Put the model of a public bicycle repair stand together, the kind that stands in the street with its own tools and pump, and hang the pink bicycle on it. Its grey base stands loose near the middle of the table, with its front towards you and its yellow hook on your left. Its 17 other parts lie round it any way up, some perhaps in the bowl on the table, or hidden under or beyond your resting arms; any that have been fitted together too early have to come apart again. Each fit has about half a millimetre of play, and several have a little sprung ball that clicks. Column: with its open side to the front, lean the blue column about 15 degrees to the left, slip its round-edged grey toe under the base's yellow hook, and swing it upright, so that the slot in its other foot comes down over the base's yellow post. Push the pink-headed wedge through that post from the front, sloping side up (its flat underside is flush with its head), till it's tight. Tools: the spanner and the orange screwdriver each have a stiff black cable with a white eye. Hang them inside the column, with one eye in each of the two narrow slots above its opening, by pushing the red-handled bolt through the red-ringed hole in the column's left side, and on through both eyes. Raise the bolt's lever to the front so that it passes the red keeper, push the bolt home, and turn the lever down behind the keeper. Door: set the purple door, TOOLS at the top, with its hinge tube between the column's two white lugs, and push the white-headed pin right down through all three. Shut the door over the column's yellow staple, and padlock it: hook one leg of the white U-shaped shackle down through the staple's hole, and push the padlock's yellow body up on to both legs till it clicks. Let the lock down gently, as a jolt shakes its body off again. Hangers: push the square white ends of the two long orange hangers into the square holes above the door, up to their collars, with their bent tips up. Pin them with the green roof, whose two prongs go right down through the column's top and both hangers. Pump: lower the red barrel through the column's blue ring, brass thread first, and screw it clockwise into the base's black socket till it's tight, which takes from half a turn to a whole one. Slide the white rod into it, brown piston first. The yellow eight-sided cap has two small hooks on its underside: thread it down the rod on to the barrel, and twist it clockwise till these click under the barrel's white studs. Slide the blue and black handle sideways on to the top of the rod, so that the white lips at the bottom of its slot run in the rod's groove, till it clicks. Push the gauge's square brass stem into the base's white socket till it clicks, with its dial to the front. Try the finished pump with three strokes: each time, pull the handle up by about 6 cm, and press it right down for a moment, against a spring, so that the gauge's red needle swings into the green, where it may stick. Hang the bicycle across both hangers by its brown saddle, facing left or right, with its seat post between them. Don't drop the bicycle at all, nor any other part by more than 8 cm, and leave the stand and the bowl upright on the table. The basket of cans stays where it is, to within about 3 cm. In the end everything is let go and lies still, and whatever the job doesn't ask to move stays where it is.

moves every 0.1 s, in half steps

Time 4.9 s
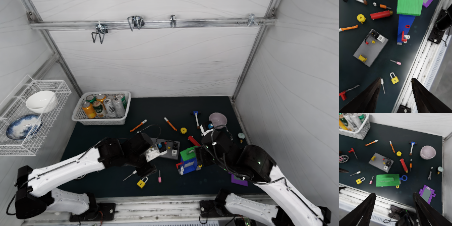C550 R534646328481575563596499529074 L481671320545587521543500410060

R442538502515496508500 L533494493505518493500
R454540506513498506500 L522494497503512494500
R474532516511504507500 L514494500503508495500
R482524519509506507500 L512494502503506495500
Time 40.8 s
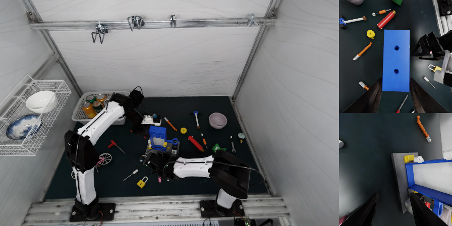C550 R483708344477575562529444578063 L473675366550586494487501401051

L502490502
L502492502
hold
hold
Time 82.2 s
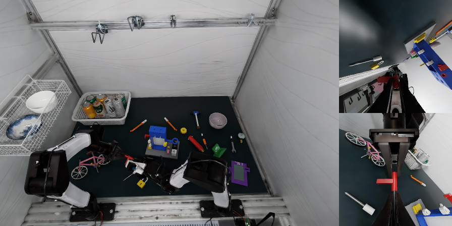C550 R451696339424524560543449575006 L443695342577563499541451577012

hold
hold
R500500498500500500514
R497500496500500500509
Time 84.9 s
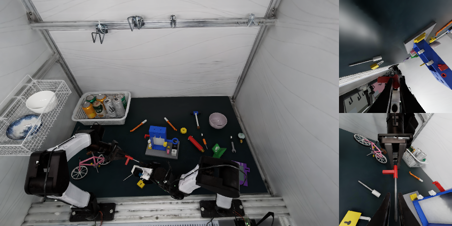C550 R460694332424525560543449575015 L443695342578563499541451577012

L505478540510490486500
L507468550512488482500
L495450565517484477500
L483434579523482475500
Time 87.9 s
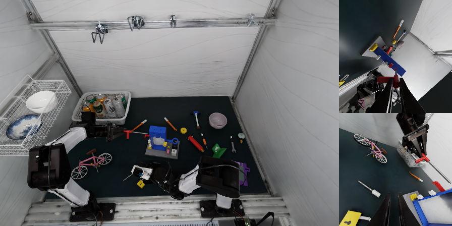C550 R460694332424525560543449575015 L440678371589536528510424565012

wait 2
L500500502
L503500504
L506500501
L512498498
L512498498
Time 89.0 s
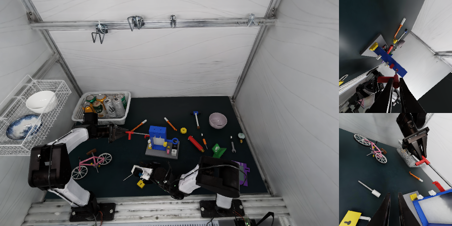C550 R460694332424525560543449575015 L442680370590535527509426566012

L498490500
L498490500
L500492500
L498494500
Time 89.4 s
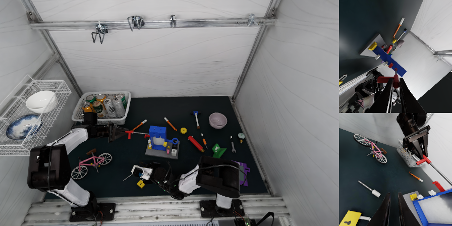C550 R460694332424525560543449575015 L442678370589535528509425565012

hold
hold
L500504500
hold
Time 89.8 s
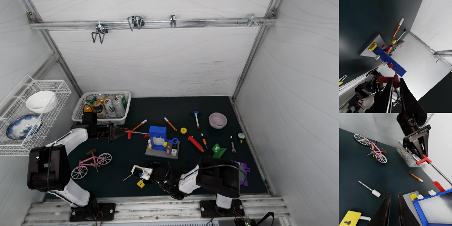C550 R460694332424525560543449575015 L442678370589536528510424565012

hold
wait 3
L503500504
L503498506
L508500503
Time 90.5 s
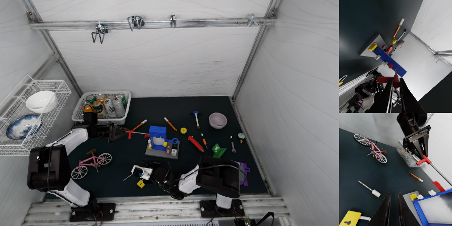C550 R460694332424525560543449575015 L442678370589536528510425565012

L512500500500502500500
L512502498
L510500497
L506502499
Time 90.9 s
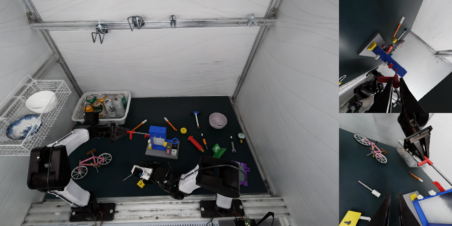C550 R460694332424525560543449575015 L444678370589536527510425565012

hold
hold
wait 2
L503500504
L505498509502498500500
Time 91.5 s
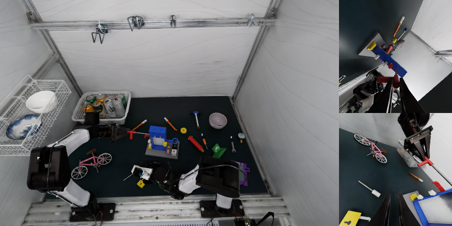C550 R460694332424525560543449575015 L445678370589536527510425565012

L513498504
L518500500
L518500498502500500500
L514500498
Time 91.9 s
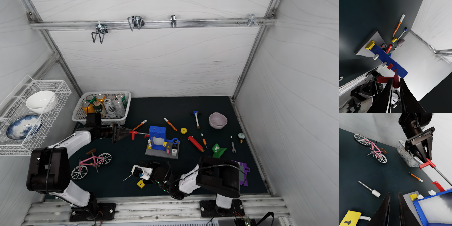C550 R460694332424525560543449575015 L447678370589535528510424564012

L508500499
hold
hold
hold
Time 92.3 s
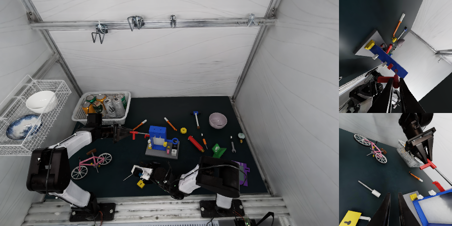C550 R460694332424525560543449575015 L448678370590535528510424565012

R523522503489504491519
R544544508479510483519
R580556511466518474511
R609564515457526470500
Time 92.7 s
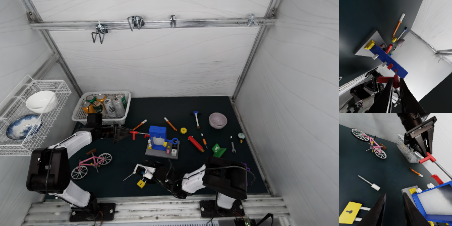C550 R466696333428532561544453576033 L448678370589535528510424565012

R638556519450532471500
R654548519446536471500
R662538520442538474500
R663536514438538476500
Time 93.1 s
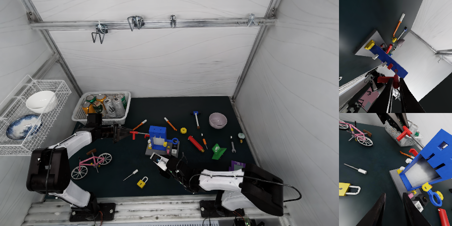C550 R487693339442547566557466575034 L448678370589535528510424565012

R661532512436536478500
R655526509437534480500
R645510512439534484500
R637500511442532488500
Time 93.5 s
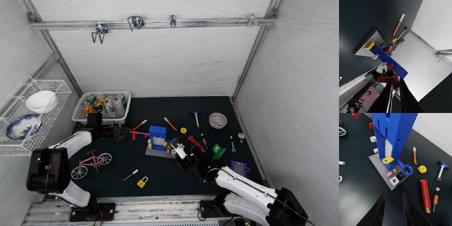C550 R513690347459564565573480565034 L448678370589535528510424564012

R633504510442532488500
R630508508442530490500
R630514508442530490500
R633518510442530490500
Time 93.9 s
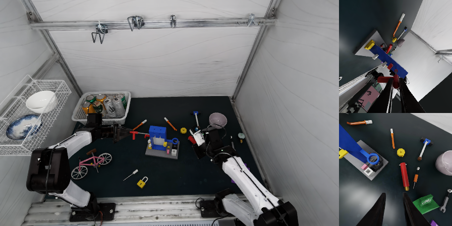C550 R537687355477578558588491547034 L448678370589535528510424564012

R635522514442532492500
R637524515443534494500
R640532517443536496500
R640540519443538496500
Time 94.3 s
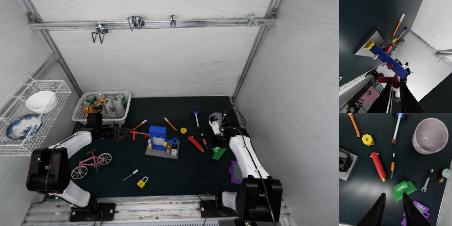C550 R563689363493591541597496525034 L448678370589535528510424564012

R634550518445536497500
R632558518445536497500
R623564515451534497500
R613566517455532496500
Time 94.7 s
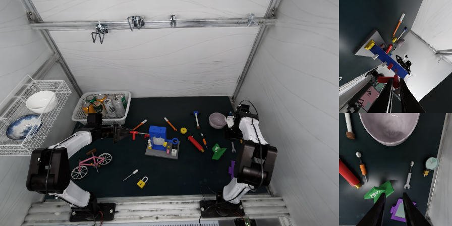C550 R585697371501598521600497505034 L448678370589535528510424564012

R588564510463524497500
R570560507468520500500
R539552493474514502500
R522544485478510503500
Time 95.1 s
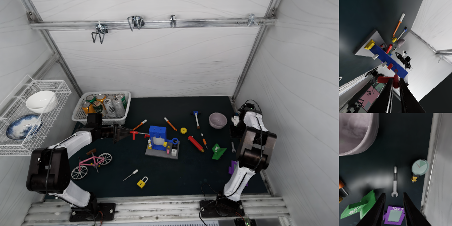C550 R596705375505599512600496497034 L448678370589535528510424564012

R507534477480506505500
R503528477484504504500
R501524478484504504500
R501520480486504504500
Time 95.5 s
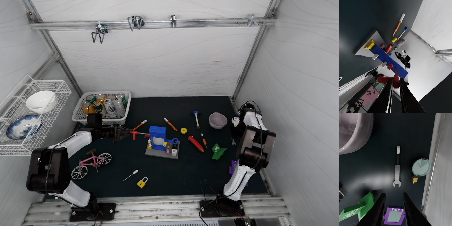C550 R597707374505599509600496496034 L448678370589535528510424564012

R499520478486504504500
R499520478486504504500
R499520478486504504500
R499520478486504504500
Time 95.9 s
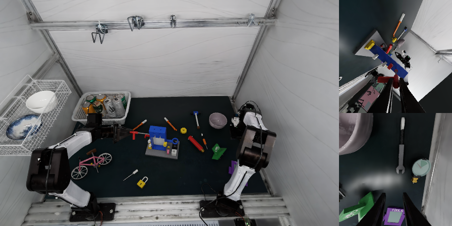C550 R597707374504600509600496496034 L448678370589535528510424564012

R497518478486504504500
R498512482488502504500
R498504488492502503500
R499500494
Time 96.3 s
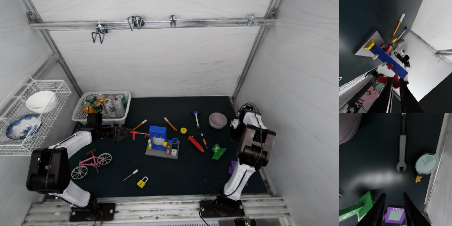C550 R596710372503600503600497494034 L448678370589535528510424564012

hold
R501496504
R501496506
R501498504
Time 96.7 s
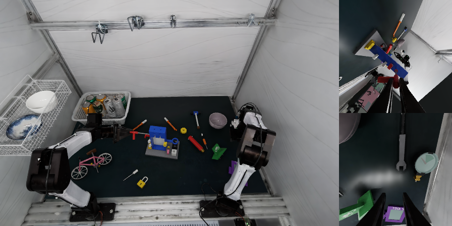C550 R596709372503600503600497494034 L448678370589535528510424564012

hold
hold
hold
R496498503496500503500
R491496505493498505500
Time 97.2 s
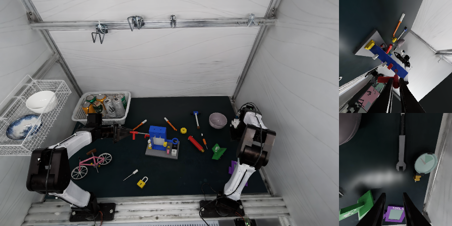C550 R597709372503600503600498494034 L448678370589535528510424564012

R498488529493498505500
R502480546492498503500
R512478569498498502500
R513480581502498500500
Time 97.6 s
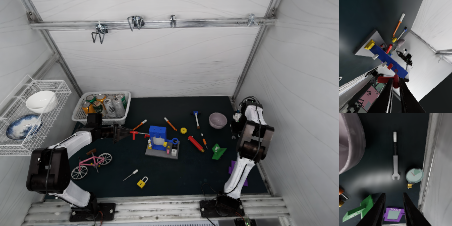C550 R601706383503600503600498493034 L448678370589535528510424564012

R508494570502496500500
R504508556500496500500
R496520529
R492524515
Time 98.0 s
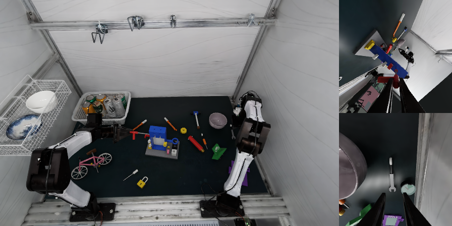C550 R603706392504600506600497494034 L448678370589535528510424564012

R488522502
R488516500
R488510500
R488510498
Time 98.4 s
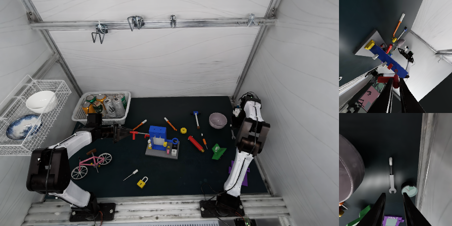C550 R603708392503600504600497494034 L448678370589535528510424564012

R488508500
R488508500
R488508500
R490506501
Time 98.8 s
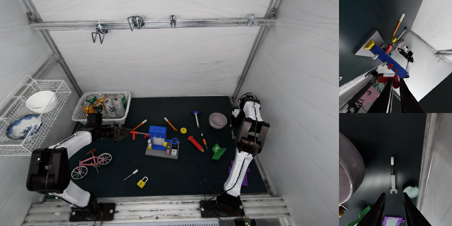C550 R602709391502600503600498495034 L448678370589535528510424564012

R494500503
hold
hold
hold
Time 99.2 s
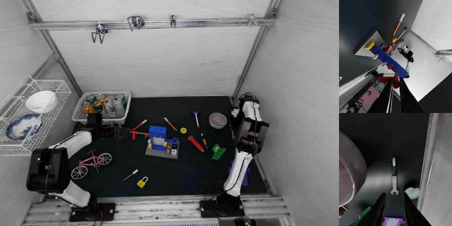C550 R602710392503600503600498495034 L448678370589535528510424564012

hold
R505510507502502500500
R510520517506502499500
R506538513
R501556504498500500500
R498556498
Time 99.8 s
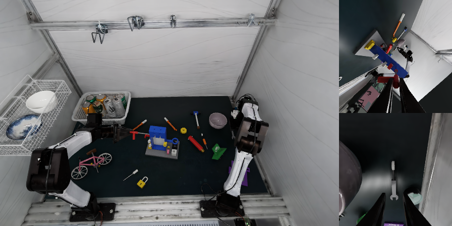C550 R602714393503600504600497495034 L448678370589535528510424564012

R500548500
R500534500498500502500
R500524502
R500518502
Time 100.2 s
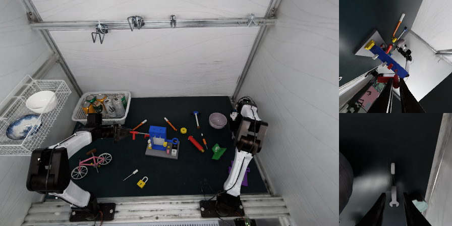C550 R602717393503600504600497495034 L448678370589535528510424564012

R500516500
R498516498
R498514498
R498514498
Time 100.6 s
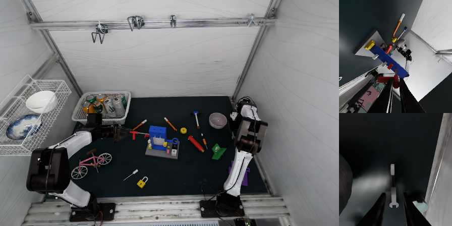C550 R602718393503600504600497495034 L448678370589535528510424564012

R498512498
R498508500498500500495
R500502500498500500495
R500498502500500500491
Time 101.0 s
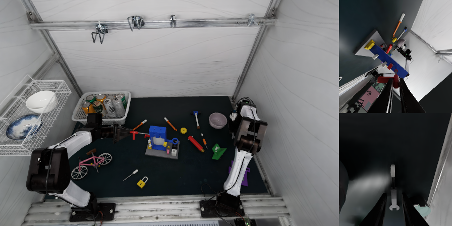C550 R602719392502600503600498495028 L448678370589535528510424564012

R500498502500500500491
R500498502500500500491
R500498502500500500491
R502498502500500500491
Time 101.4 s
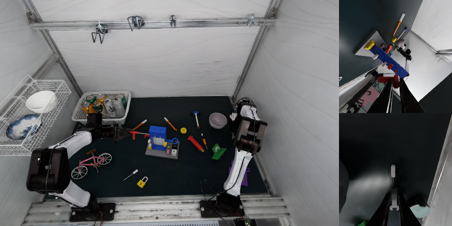C550 R602719392502600503600498495014 L448678370589535528510424564012

R502498502500500500493
R500498502500500500494
R500498500500500500495
R500498500500500500495
